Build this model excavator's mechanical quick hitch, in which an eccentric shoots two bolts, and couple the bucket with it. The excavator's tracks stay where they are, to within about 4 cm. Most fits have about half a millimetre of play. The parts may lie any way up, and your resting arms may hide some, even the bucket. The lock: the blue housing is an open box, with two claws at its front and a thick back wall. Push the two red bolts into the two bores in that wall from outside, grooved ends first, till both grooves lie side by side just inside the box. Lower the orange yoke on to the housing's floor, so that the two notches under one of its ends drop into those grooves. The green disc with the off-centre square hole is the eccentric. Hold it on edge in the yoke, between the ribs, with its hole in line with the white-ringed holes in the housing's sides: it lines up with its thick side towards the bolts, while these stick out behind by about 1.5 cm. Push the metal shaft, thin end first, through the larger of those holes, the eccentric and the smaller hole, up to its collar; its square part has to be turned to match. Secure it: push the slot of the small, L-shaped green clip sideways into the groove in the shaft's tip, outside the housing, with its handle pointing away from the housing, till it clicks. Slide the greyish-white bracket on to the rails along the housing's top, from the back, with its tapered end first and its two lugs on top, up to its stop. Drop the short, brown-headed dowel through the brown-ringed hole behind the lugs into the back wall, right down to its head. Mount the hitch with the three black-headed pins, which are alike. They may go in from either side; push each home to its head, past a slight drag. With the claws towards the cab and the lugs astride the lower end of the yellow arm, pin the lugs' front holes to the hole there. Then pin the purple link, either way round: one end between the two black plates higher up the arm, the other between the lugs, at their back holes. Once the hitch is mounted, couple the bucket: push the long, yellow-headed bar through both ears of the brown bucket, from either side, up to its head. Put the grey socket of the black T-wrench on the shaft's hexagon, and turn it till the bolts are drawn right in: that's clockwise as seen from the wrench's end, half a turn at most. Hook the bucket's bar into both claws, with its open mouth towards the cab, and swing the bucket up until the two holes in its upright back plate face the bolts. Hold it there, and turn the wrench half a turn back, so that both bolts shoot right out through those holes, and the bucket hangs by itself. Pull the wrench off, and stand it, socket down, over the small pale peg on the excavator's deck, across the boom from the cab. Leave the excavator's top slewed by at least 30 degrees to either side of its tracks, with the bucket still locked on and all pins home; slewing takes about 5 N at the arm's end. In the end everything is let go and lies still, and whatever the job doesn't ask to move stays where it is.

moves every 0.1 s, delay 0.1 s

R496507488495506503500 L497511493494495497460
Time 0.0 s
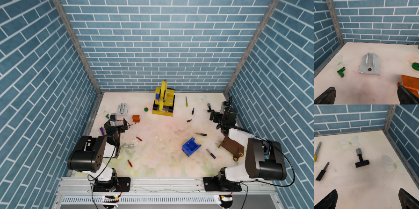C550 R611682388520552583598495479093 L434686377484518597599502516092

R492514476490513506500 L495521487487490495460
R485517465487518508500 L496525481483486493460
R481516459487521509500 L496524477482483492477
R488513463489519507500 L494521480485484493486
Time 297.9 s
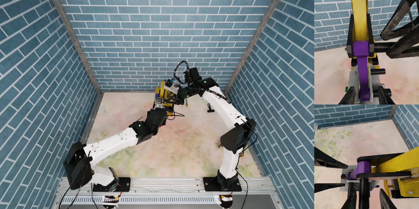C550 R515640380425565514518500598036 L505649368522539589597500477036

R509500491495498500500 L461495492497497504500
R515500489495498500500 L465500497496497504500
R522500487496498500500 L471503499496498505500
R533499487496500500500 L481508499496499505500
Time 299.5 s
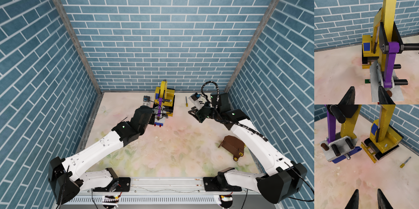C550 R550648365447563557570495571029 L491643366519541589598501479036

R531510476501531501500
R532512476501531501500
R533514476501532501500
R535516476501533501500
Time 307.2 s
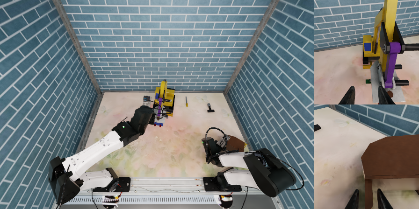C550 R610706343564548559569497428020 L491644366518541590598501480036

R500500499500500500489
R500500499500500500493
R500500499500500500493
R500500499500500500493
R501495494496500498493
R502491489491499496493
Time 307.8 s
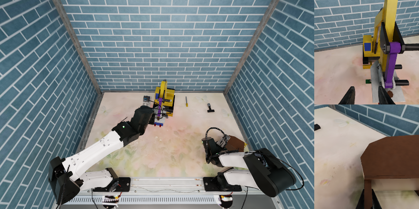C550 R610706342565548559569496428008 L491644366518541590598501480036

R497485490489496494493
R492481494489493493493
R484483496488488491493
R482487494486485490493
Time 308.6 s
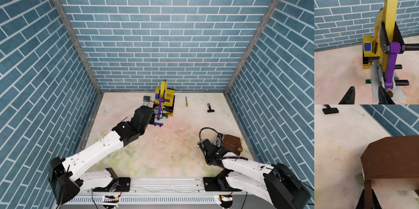C550 R601701338556556562582474449008 L491644366518541590598501480036

R479490494484482487493
R479491493483482486493
R479490494483482486493
R478490494483481486493
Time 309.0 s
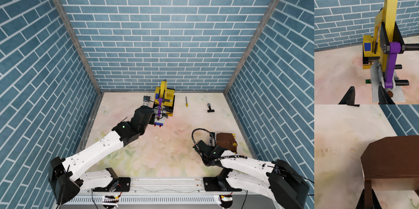C550 R593699337548561563587461471008 L491644366518541590598501480036

R478490494484481487493
R478491494484481486493
R478491493484481486493
R478491494484480486493
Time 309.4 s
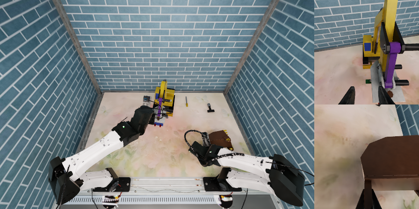C550 R585698335542567561586450495008 L491644366518541590598501480036

R478490493484480487493
R478490493484480486493
R477491493483479486493
R478491493483479486493
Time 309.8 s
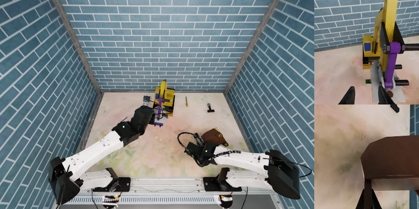C550 R576697333537573558580443520008 L491644366518541590598501480036

R478491493483479486493
R478491492484479486493
R477491492484479486493
R478492491484479486493
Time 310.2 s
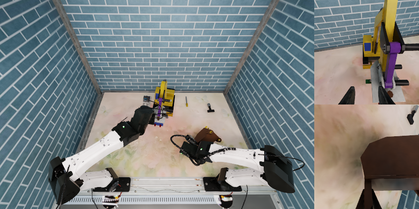C550 R568696331533578553567441545008 L491644366518541590598501480036

R479491491483479487493
R479491491483478487493
R479491491483478487493
R479492491483478486493
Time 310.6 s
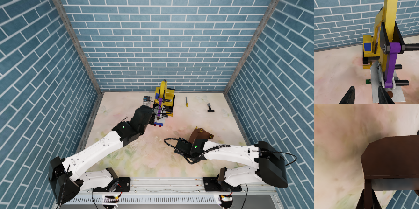C550 R561695329531583546551445566008 L491644366518541590598501480036

R479492490483478486493
R480492490483478486493
R480491489483478486493
R481491489483478486493
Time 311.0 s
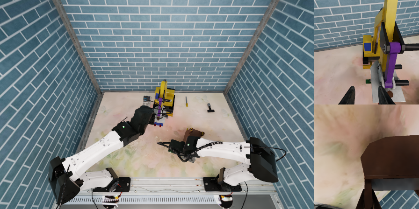C550 R553694326531587539531452582008 L491644366518541590598501480036

R481491488482478486493
R482491488482478486493
R482491488482479486493
R482492488483479486493
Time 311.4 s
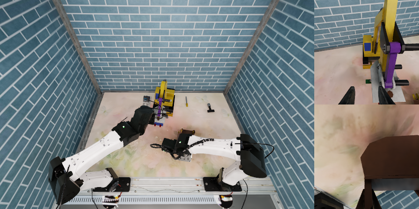C550 R545692324532589531510464593008 L491644366518541590598501480036

R483492488483479486493
R483492488483479486493
R491492490487484489493
R493493491488486490493
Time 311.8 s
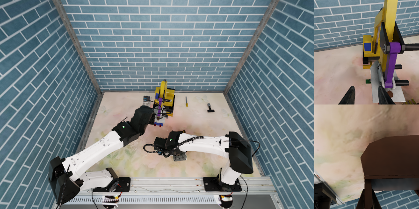C550 R537691322535591525490477597008 L491644366518541590598501480036

R495493491489488490493
R493494491490488490493
R495495492492490492493
R499497492493492492493
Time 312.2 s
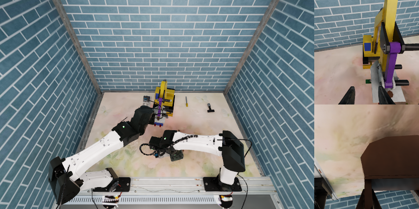C550 R533691321536591521479486597008 L491644366518541590598501480036

R500499493494493493493
R498501494494494493493
R498501494495495494493
R500501495496496495493
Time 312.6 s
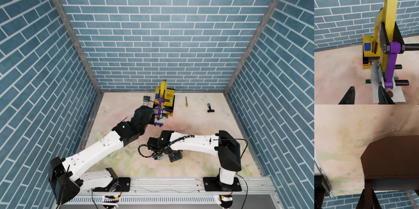C550 R531691321538590519475490596008 L491644366518541590598501480036

R502501495497497495493
R503500495497497496493
R503500495497498496493
R503499495498498496493
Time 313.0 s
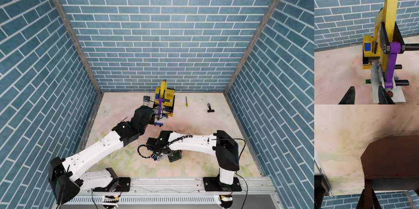C550 R531692321539590519473492596008 L491644366518541590598501480036

R503499495498498496493
R503499496498498496493
R503499496498498496493
R503499496498498496493
R503498497498499497493
R502497498
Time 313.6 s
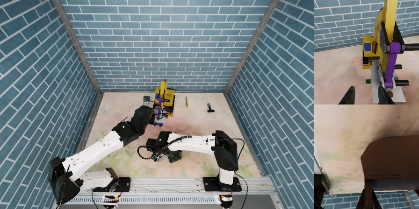C550 R531693320540590518471494596008 L491644366518541590598501480036

R501497499
hold
hold
hold
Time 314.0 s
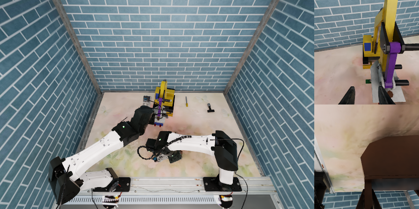C550 R531692319541589517471495596008 L491644366518541590598501480036

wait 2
R499502501
R499504501
R499506501
R498508501501500500493
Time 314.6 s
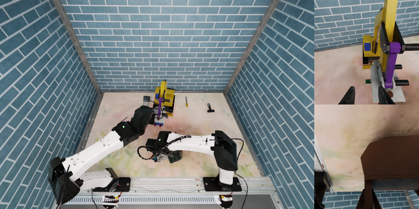C550 R532692319542589517471496596008 L491644366518541590598501480036

R498509501
R498510501
R499509501
R500508501
